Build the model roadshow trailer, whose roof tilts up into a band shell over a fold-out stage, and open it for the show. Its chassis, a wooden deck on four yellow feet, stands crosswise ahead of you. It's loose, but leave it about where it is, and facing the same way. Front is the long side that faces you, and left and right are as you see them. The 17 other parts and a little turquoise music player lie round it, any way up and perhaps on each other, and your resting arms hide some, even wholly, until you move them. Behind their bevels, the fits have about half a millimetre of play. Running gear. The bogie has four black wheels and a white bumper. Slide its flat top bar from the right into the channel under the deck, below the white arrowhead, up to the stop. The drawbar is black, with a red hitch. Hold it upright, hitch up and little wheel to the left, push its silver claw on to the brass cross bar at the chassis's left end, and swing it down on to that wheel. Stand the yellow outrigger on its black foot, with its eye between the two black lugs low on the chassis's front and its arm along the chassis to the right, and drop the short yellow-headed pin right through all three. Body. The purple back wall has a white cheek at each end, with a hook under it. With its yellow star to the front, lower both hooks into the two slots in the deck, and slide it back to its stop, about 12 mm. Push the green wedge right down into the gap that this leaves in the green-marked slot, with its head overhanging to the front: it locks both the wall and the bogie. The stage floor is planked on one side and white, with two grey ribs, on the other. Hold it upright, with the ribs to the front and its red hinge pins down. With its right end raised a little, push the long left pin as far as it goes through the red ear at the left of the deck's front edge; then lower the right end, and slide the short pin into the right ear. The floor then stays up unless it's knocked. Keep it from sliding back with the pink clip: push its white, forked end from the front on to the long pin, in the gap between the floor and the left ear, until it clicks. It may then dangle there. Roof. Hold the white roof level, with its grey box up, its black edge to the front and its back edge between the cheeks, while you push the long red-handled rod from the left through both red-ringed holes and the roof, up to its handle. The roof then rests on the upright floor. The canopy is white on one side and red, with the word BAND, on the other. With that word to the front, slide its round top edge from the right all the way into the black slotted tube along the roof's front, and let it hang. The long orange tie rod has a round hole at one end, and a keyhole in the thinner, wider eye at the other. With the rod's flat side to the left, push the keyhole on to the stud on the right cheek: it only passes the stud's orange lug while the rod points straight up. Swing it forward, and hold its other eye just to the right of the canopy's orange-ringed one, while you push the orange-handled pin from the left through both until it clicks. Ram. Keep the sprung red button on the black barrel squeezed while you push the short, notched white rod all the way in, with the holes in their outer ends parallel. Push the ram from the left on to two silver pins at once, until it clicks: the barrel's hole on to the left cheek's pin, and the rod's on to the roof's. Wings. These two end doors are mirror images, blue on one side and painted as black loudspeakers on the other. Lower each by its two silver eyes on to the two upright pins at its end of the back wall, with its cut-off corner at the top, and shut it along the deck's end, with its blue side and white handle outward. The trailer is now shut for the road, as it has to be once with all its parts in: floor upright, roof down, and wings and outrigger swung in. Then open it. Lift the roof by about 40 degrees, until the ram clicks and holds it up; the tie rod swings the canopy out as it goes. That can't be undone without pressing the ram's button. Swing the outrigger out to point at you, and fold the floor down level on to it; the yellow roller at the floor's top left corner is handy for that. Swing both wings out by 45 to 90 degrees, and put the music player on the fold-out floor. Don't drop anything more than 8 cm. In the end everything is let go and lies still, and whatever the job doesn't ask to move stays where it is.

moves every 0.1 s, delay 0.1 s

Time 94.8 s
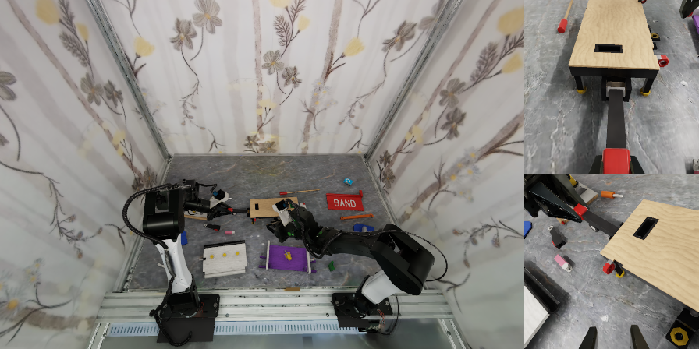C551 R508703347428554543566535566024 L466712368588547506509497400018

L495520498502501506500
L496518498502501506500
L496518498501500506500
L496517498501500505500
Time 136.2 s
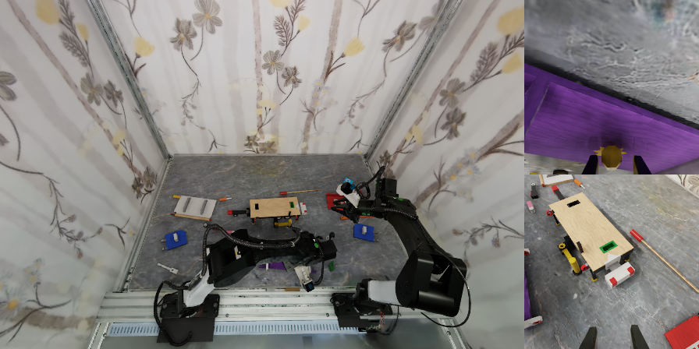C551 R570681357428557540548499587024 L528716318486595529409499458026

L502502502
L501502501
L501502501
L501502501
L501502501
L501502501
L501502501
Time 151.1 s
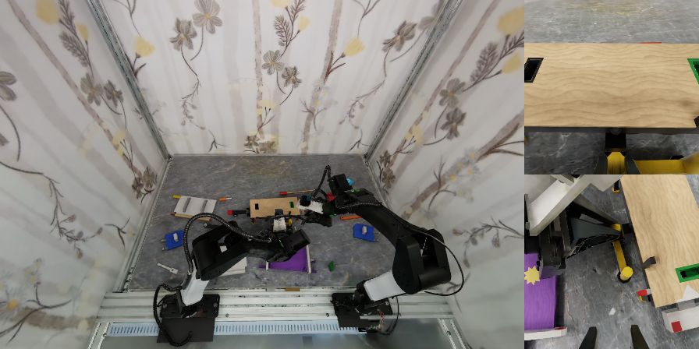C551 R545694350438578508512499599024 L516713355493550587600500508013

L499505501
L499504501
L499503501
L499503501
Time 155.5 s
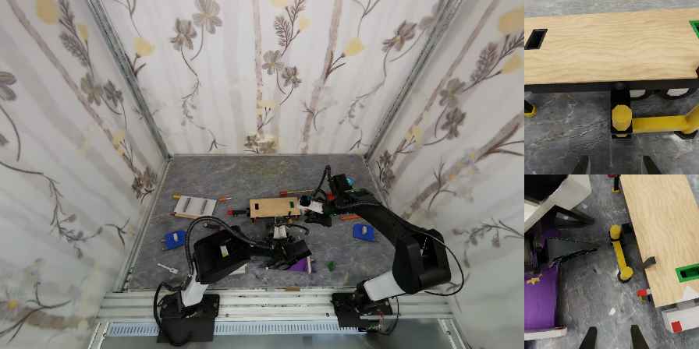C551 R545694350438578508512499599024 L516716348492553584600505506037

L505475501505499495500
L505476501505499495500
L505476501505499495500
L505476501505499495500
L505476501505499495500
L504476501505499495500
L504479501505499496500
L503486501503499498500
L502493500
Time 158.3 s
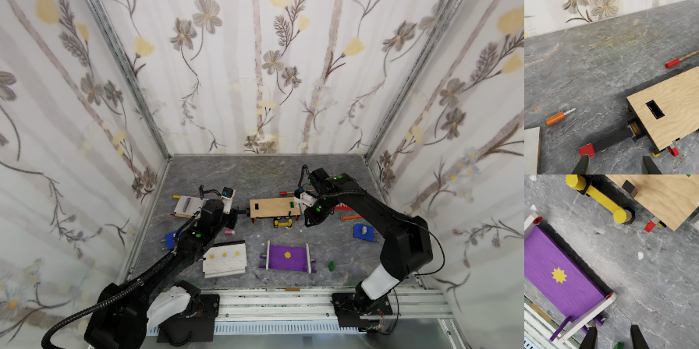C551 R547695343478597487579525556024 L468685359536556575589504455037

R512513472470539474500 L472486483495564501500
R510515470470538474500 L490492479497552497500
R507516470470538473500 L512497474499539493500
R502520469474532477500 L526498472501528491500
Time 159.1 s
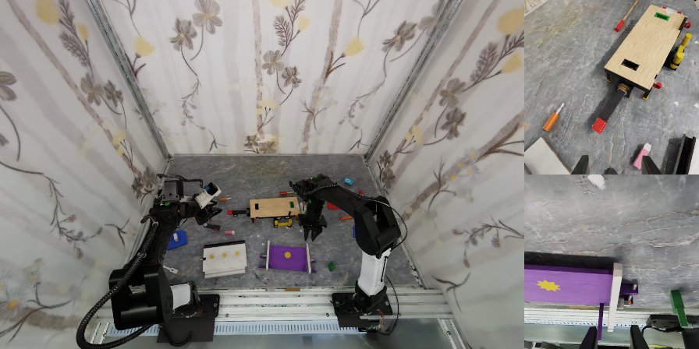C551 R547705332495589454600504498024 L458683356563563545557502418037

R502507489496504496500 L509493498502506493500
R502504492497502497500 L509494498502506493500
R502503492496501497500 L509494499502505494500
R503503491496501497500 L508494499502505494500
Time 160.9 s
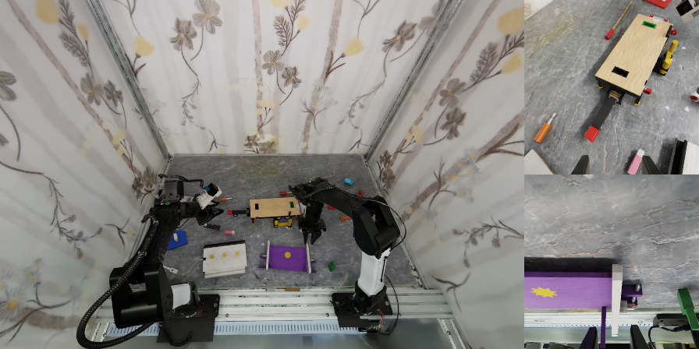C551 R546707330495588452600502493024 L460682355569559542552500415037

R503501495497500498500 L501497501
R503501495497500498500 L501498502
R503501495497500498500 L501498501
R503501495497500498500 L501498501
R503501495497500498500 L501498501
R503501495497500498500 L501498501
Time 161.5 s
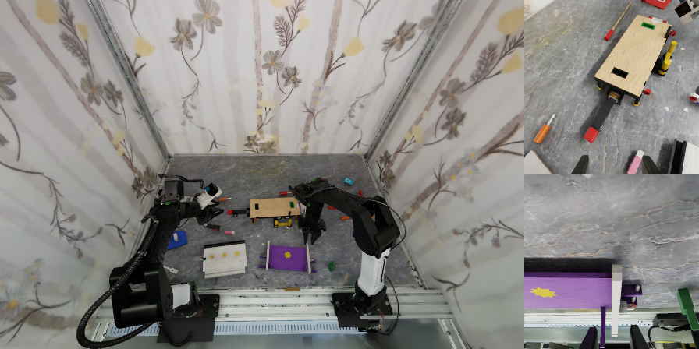C551 R547708330496587452600501493024 L461682355569559542552500415037

R502500495 L500498501
R502499496 L500498501
R501499497 L501498501
R501500497 L501498501
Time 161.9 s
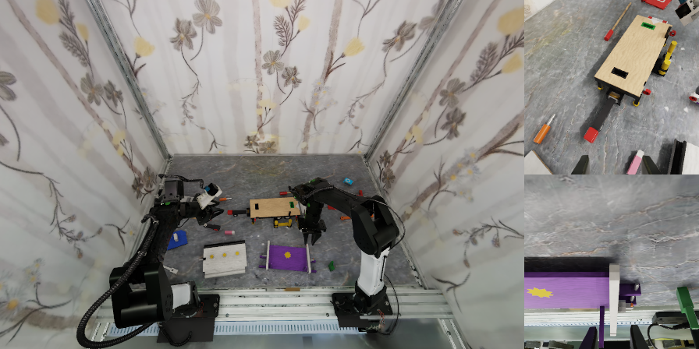C551 R547708329496587451600501493024 L461682355569559542552500415037

R501500497 L501498501
R501500498 L500498501
R501500498 L501498501
R501500498 L501498501
R501500498 L501498501
R501500498 L500498501
R501500498 L500498501
R501500498 L501498501
L501498501
L501498501
L500498501
hold
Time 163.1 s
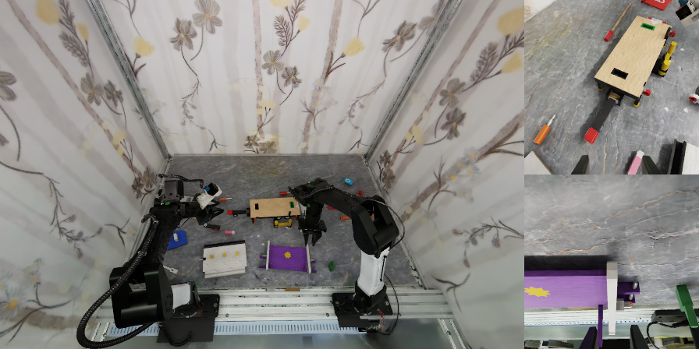C551 R547708328497586450600500493024 L461681355569559542552500415037

hold
R500505497
R499510495
R498514493
R496515497502501502500
R495514500504501503500
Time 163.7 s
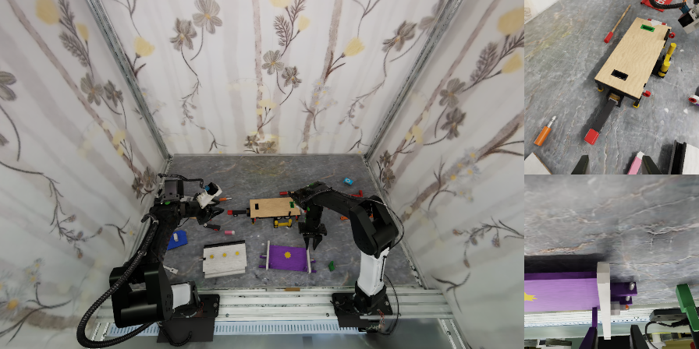C551 R548711324499585447600497494024 L461681355570558542552500414037

R494510503504501503500
R493508504504501503500
R493507504504501504500
R494509502503501503500
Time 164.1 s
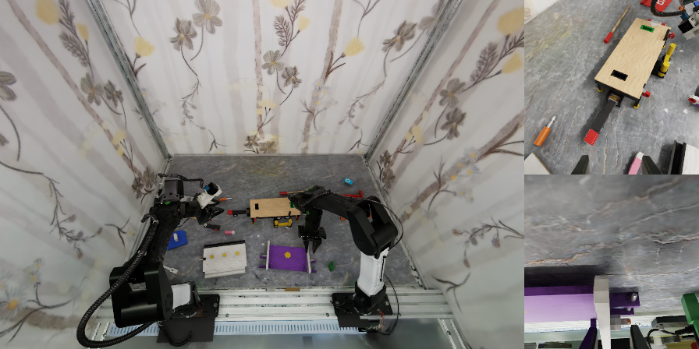C551 R548714323499585447600497494024 L461681355570558542552500414037

R495508502503501503500
R494506503504501503500
R494506503504501503500
R494504504504500503500
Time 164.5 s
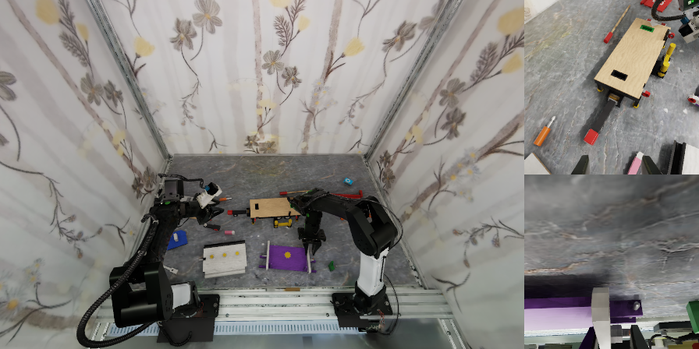C551 R548717322499585447600497493024 L461681355570558542552500414037

R494501506504500503500
R495500507503500503500
R495499506503501503500
R495499506503501503500
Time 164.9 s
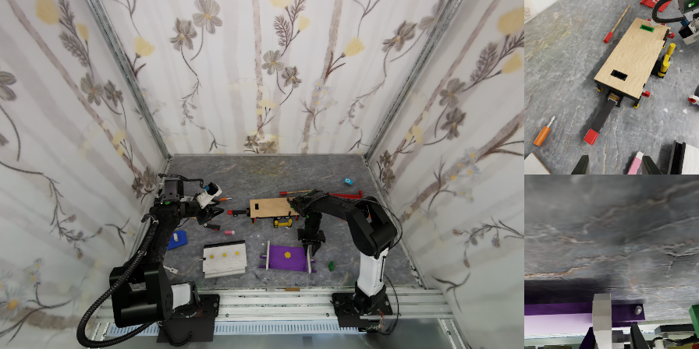C551 R547717322498585447600498493024 L461681355570558542552500414037

R495499506503501503500
R496499506503501503500
R496499506503500503500
R496499506503500503500
R497499506503500502500
R497499506503500502500
R497499506503500502500
R497499505503500502500
R497499505503500502500
R497499505503500502500
R498498504
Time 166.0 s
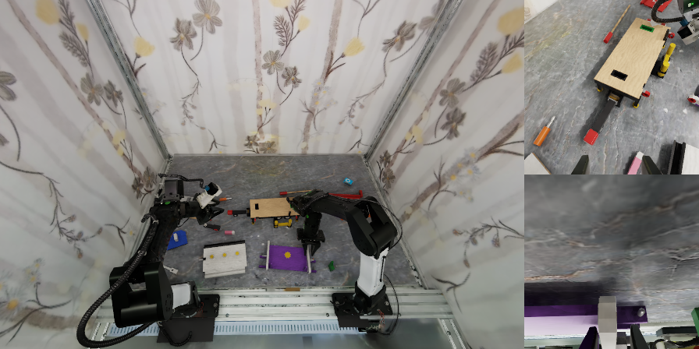C551 R547717322498585448600498493024 L461681355570558542552500414037

R498498504
R498498504
R498498504
R498498504
R498498504
R498498504
R498498503
R498498503
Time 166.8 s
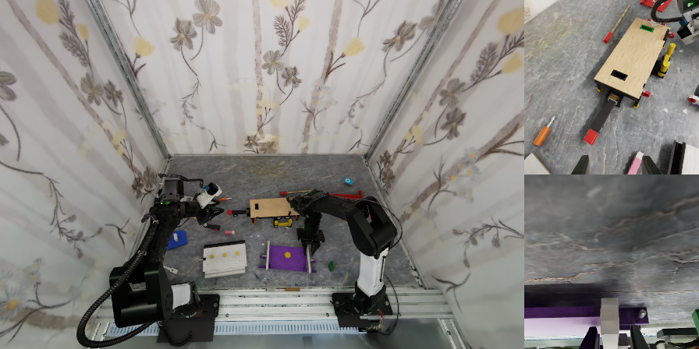C551 R547718322497586449600499493024 L461681355570558542552500414037

R499498502
R499498502
R499497502
R499497502
R499497502
R499497502
R499497501
R499498501
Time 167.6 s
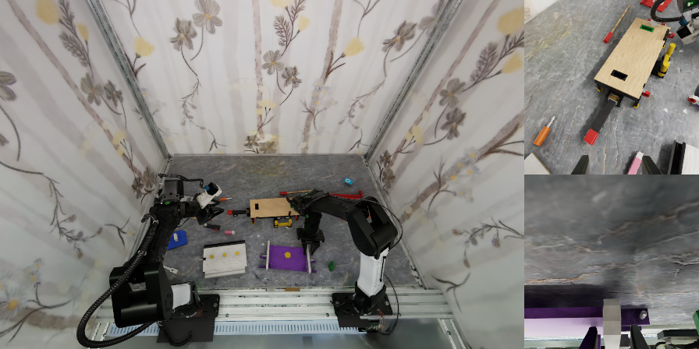C551 R547717323497586449600499493024 L461681355570558542552500414037

R499498501
hold
hold
R500499501500500501488
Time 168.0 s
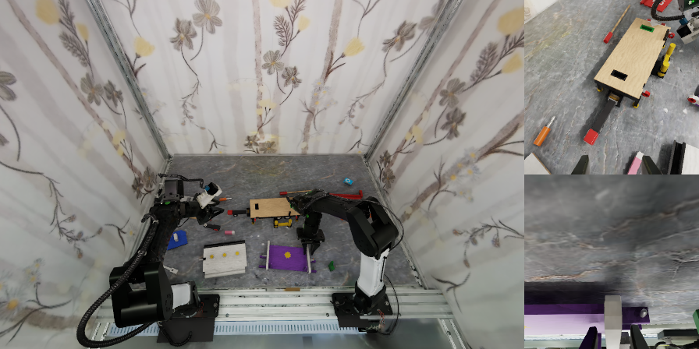C551 R547717323497586450600500493024 L461681355570558542552500414037

R500499501500500501488
R500499501500500500492
hold
hold
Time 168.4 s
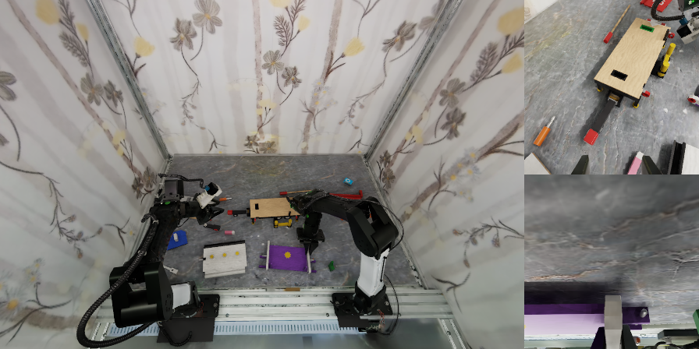C551 R547717323497586450600500493011 L461681355570558542552500414037

hold
hold
R500499500500500500490
R500500500500500500490
R500500499500500500491
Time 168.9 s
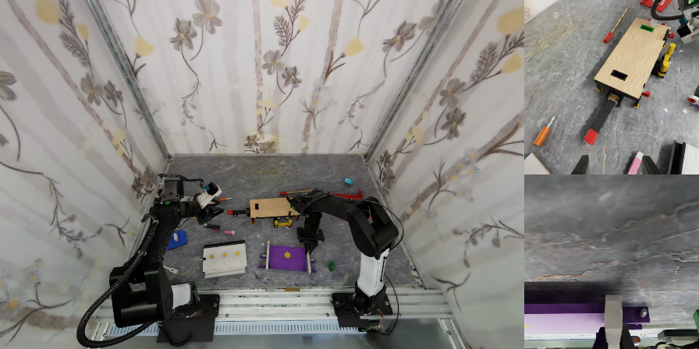C551 R546717323497586450600500493009 L461681355570558542552500414037

R500500499499500500491
R500500500500500500491
R500497500
R500495499
R500485499
R501475499
R501470498
R503471496
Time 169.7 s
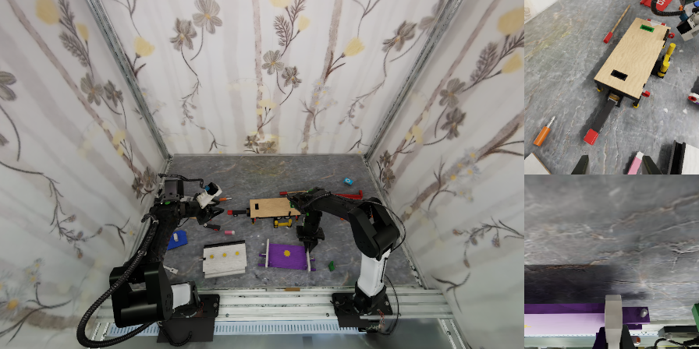C551 R546714324495587451600501493009 L461681355570558542552500414037

R504481493496500498491
R505489492496500498491
R504494493496500498491
R503496494497500499491
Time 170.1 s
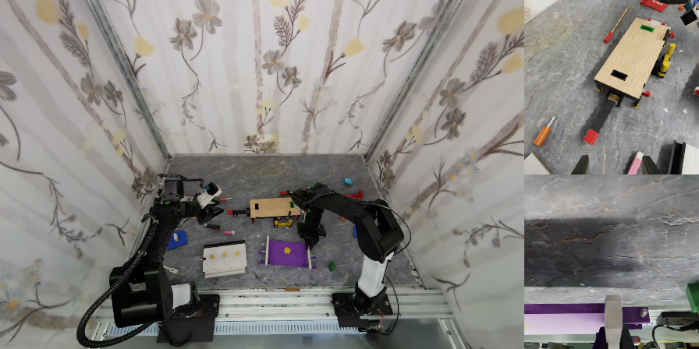C551 R546708324496587451600501493009 L461681355570558542552500414037

R503496495
R502497496
R502497496
R502497496
R502497496
R502497496
R502497496
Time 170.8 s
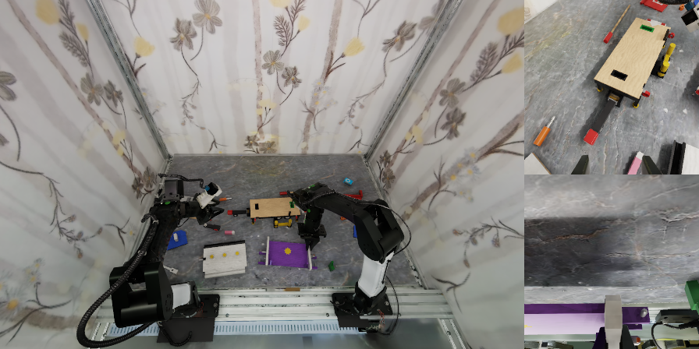C551 R546708324496587451600501493009 L461681355570558542552500414037

R501497497
R500498498
hold
hold
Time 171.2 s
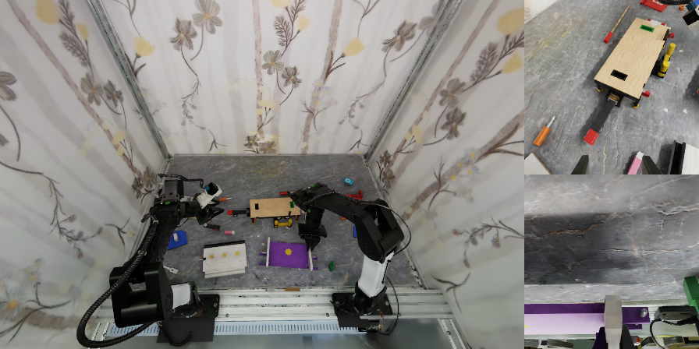C551 R546708323497586450600500493009 L461681355570558542552500414037

hold
R501478499504498501492 L515510502495499497500
R503457499508497501491 L529519504489499494500
R519445516517494502491 L545531506483498490500
R536445530523492501491 L550541508478495488500
R548457543526489499491 L547540510478493489500
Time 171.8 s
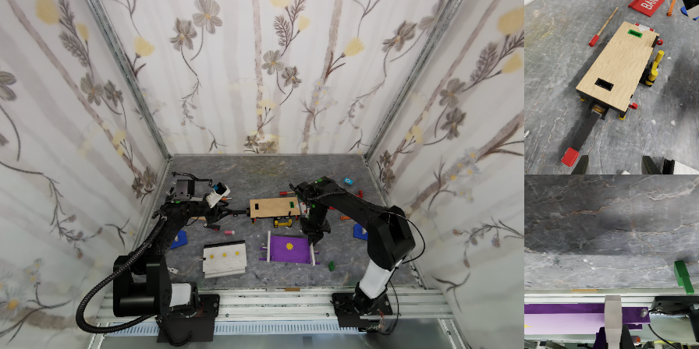C551 R549692327493593464600506496009 L474688355576557531548484414037

R554468553528488497491 L542534513480491490500
R547476560530486497491 L525519513488492493500
R541478565532486497491 L511508510494492496500
R530479571535487498491 L501502507499494498500
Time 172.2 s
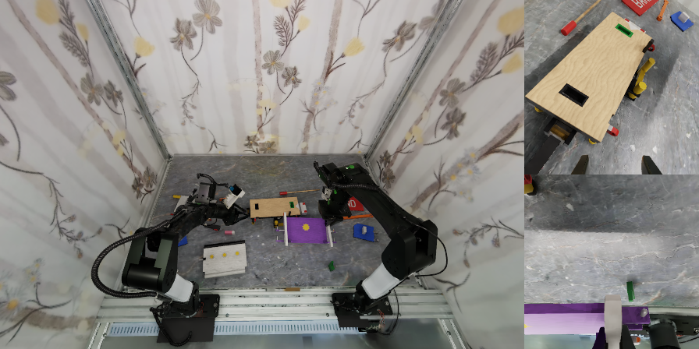C551 R565682342495599489600505504009 L485696358580556524548465420037

R522479576538488499491 L499502504500495500500
R511479578540490499491 L498505501499496501500
R503478580542492500491 L497506500499497501500
R491478579543494500491 L497506499
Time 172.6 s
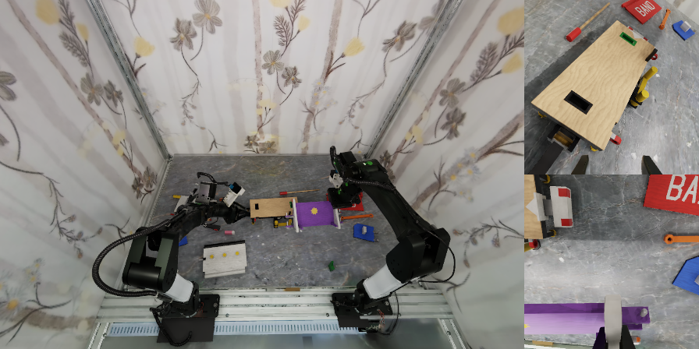C551 R570677359495598519599503514009 L485695359580555526550464421037

R484480576543496501491 L497506499
R473483572544499502491 L498506499
R464482569545501503491 L498506499
R450482562547504505491 L498506499
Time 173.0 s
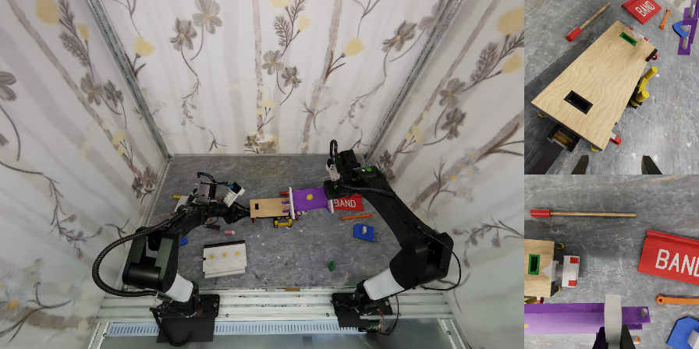C551 R565678372492588546598498519009 L485695359580554526550465421037

R443480557548508508491 L497506499
R436485541547511510491 L497506499
R432488528544513512491 L497505500
R444491517537514513491 L498503501
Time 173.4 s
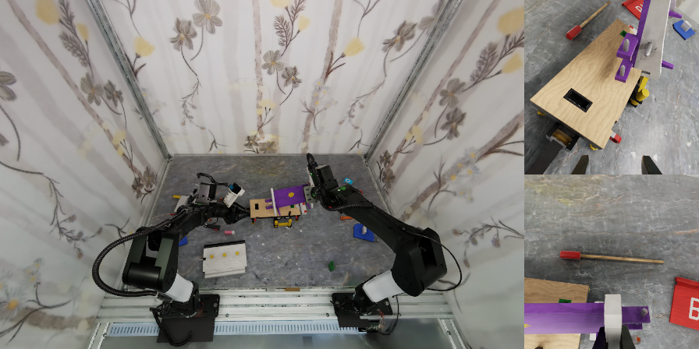C551 R545685376491571570598492521009 L485696358580555525550464421037

R457494512530514513491 L498503500
R479493516523513512491 L498503500
R494493519518512510491 L498503500
R500492519514510508491 L498503500
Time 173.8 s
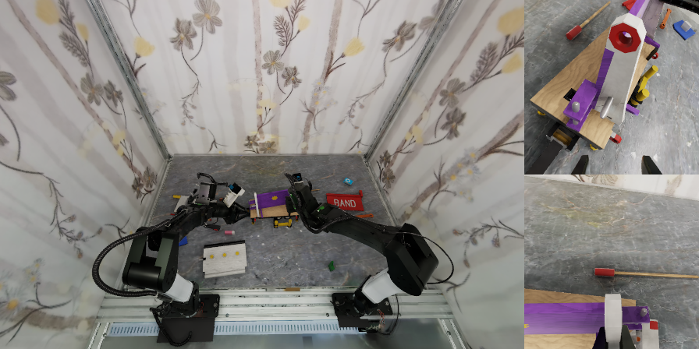C551 R533688374490560580598495517009 L485696358580555525550464421037

R500491517512508507491 L498503501
R500490515510507506491 L498502500
R499490514510506506491
R499490513509506506492
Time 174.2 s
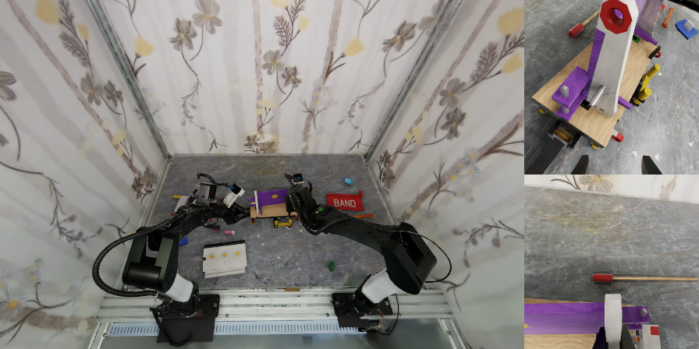C551 R534688376491557582599496514009 L484697358579555526551464422037

R499491513509506506491
R499490513509506506491
R499491513509506506491
R498491513509506506491
R498491513509506506491
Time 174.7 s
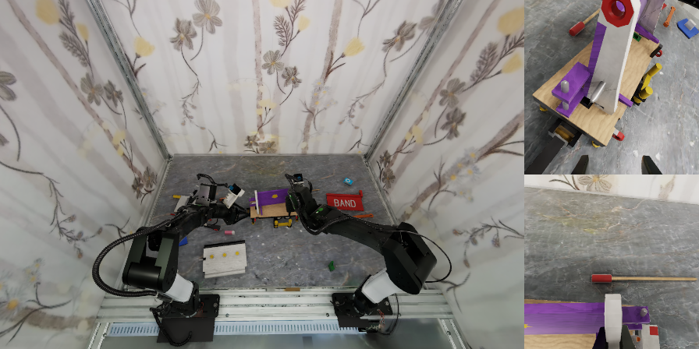C551 R534688376492557582599495513009 L484697358579556526551464422037

R498491513509506506491
R499490513509505506492
R498490513509505506492
R498490512509504506492
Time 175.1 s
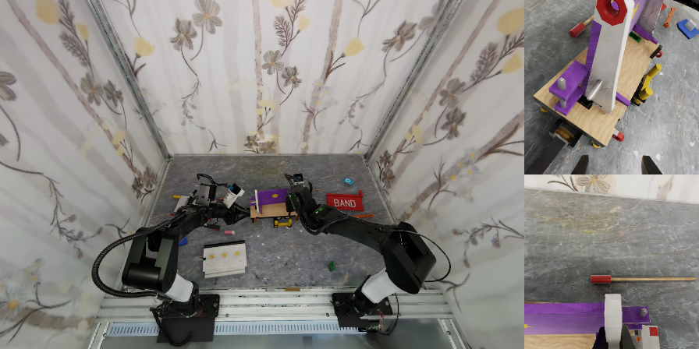C551 R534688376492556582599496512009 L484697358579556527552465422037

R498490511508504505492
R497490511508504505491
R497490511508504505492
R497490511508504505492
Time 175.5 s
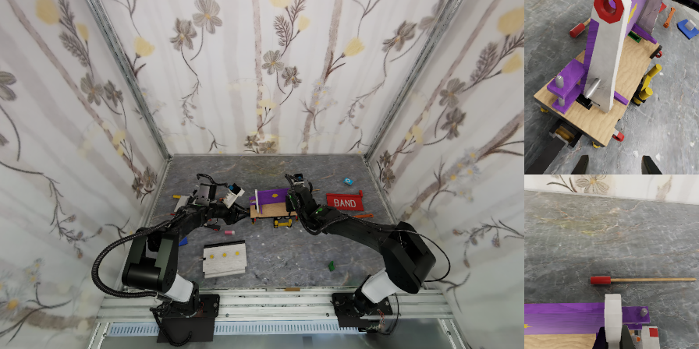C551 R534688376493556582599496511009 L484697358579556527552465422037

R497490511508503505492
R497490511508503505492
R497490511508503505492
R497490510508503505492
R497490510508503505492
R497490510508503505492
R497490510508503505492
R497490512508503505492
R498491513507504505492
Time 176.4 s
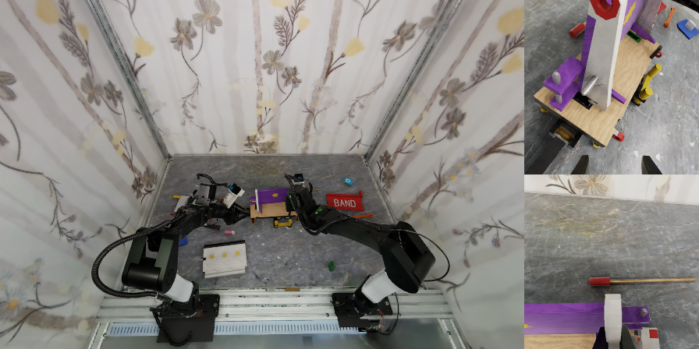C551 R534688377493555583599497510009 L484697358579556527552465422037

R497491513506503505492
R497491513506503504492
R497491512506502504492
R498490511505502503492
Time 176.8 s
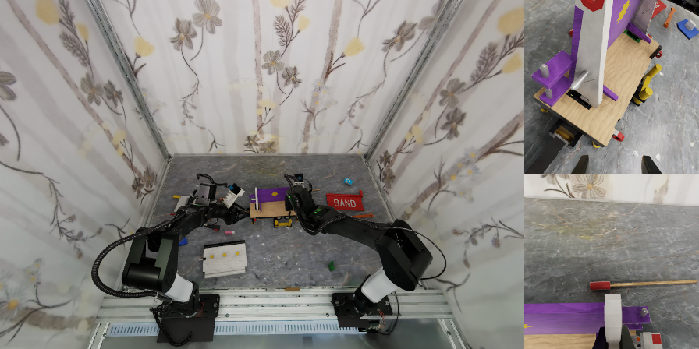C551 R534689378494554584600498509009 L484697358579556527552465422037

R498489509505502503492
R498489509505502503492
R498489509505502503492
R498489509505502503492
R498489509505501503492
R498489509505501503492
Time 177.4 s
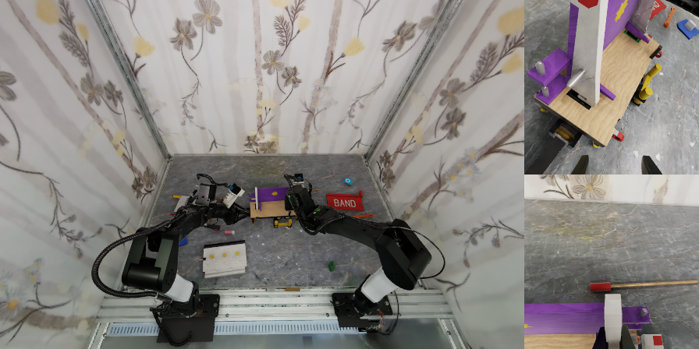C551 R534689378494553584600498508009 L484697358579556527552465422038

R498489508504501502492
R497489507504501502492
R497489507504501502492
R497489507504501502492
R497489507504501502492
R497489507504500502492
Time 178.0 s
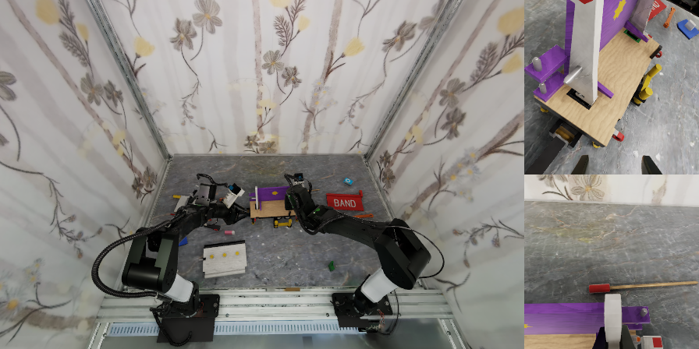C551 R534689379495553585600498507009 L484697358579556527552465422038

R497489506504500502492
R497490505504500503492
R497490505504500503492
R497490504503500503492
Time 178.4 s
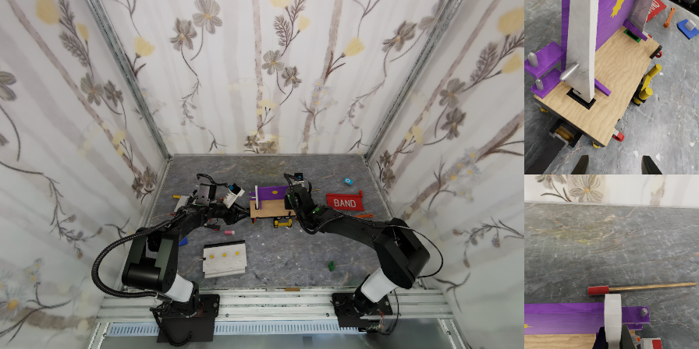C551 R534689380496552585600498506009 L484697358579556527552465422038

R497491504503499503492
R497491504503499503492
R497491504503499502492
R496491504503499503492
R496491503503499503492
R496491503503499503492
R496491503503499503492
R496492503503499503492
R496493503503499503492
R495495502503499502491
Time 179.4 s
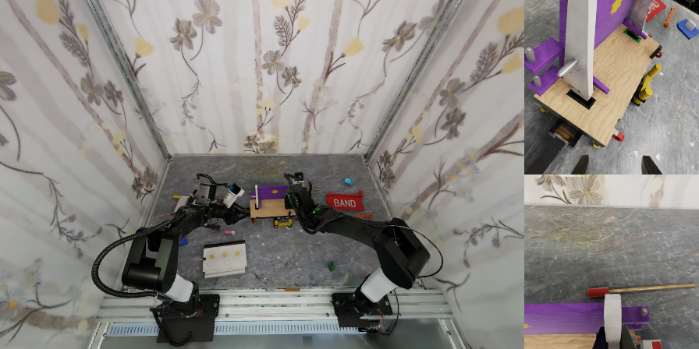C551 R534688380496552586600499506009 L484697358579556527552465422038

R495498501502498502492
R495499501
R496499500
R496500500
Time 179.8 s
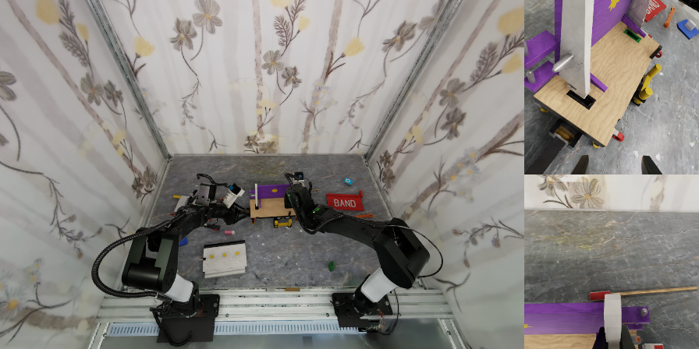C551 R534688380495550586600500506009 L484697358579556527552465422038

R497500499
R497500500
R496500499
R496500499
R496500499
R497500499
R497500500
R497501499
R497501499
R497501499
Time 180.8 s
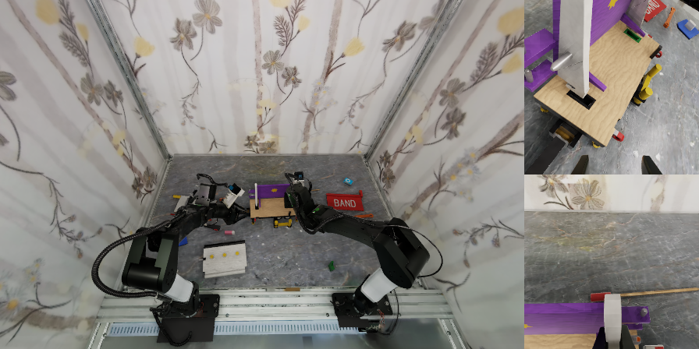C551 R533687381495550587600500506009 L484697358579556527552465422038

R498501499
R498501499
R497501499
R497501499
R497501499
R498501499
R498501499
R498501499
R498502499
R497502499
R498502498
R498502498
R498503498
R499503498
R500503497
R501504495
R501505493
R501504493
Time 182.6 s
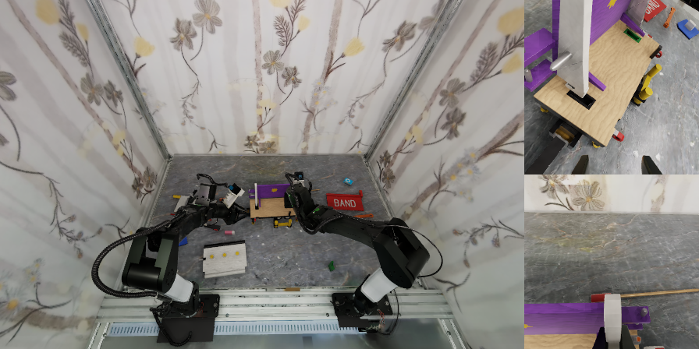C551 R534688381495550587600500506009 L484697358579556527552465422038

R502501494
R500498496
R500498496
R500497496
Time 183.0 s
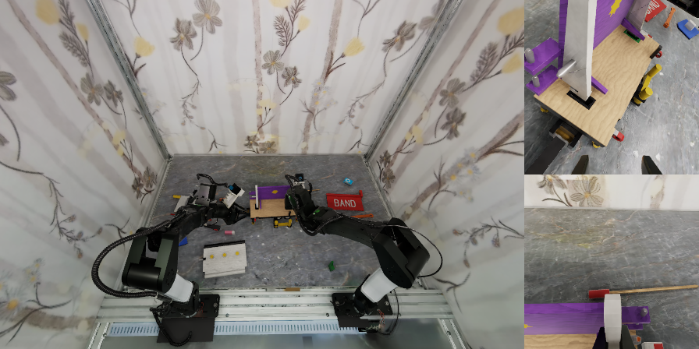C551 R534689380495550586600499506009 L484697358579556527552465422038

R500497495
R500497496
R500497496
R500497495
R500497495
R500497496
R500497496
R500497496
R500497496
R500497495
R500497496
R499497497
R499497497
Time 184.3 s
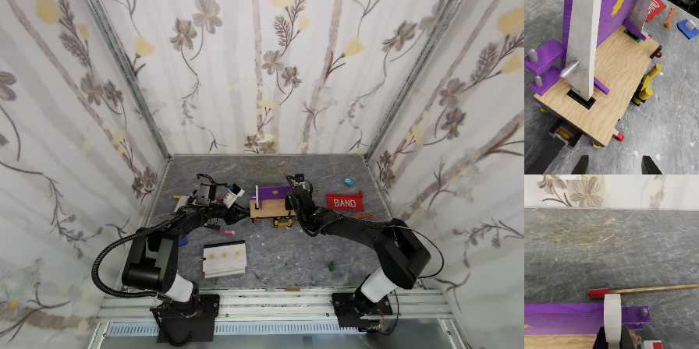C551 R534689379495550587600500506009 L484697358579556527552465422038

R499497497
R499497497
R499497498
R499497498
R499498498
R499498498
R499499498
R499498498
R499498498
R499499498
R499499498
R498500499
R498500499
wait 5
R499501500
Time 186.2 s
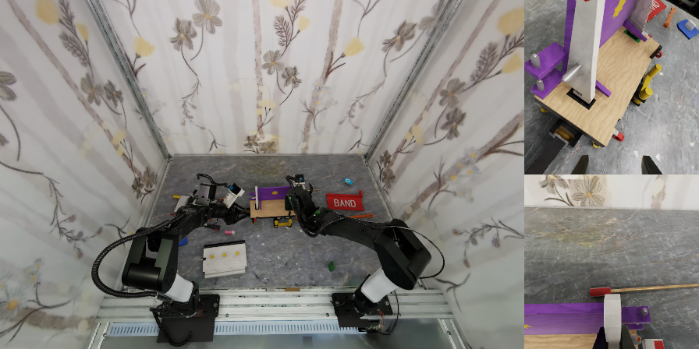C551 R534689379494550586600500507009 L484697358579556527552465422038

R500502500
R499503500
R499504500500500501492
R499504500
R499505500
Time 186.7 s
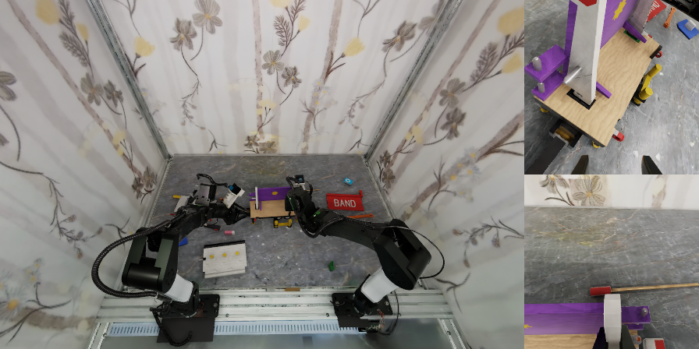C551 R534690379494550587600500507009 L484697358579556527552465422038

R499507501
R499508501
R499510501
R499511501
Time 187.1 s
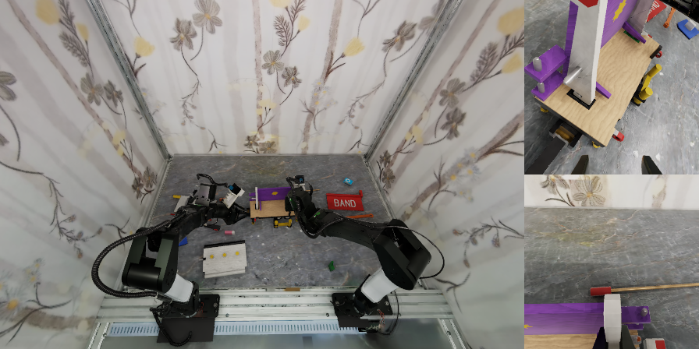C551 R534690379493549587600501507009 L484697358579556527552465422038

R499511501
R499511501
R499511501
R499510501
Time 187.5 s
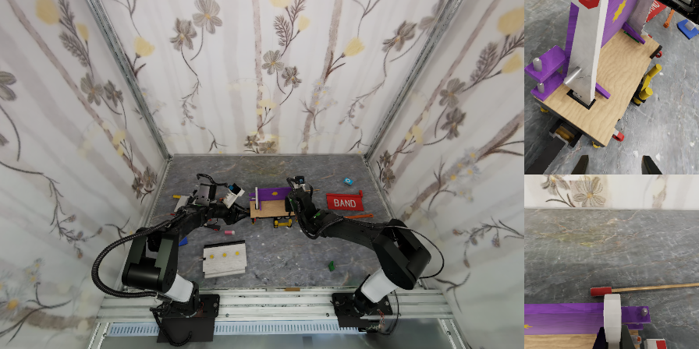C551 R534690379493548587600501507009 L484697358579556527552465422038

R499510501
R499510501
R499510501
R499510501
R499509501
R500508500
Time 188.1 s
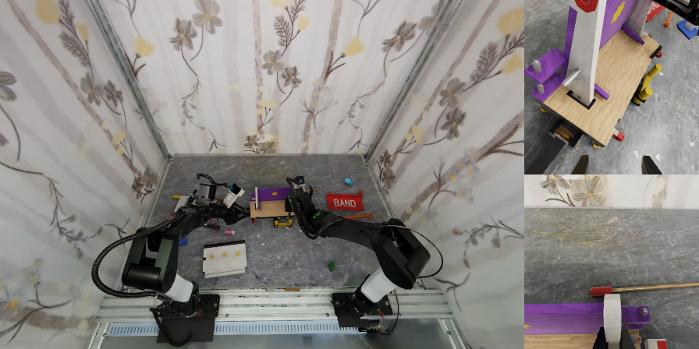C551 R534691379493549587600501507009 L484697358579556527552465422038

R500504500
R500503500
R500503500
R500503500
R500502500
R500502500
R500502500
R500502500
R500502500
R500502500
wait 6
R501501501
R502501502
R502501504500501500492
R501501505
R500501506
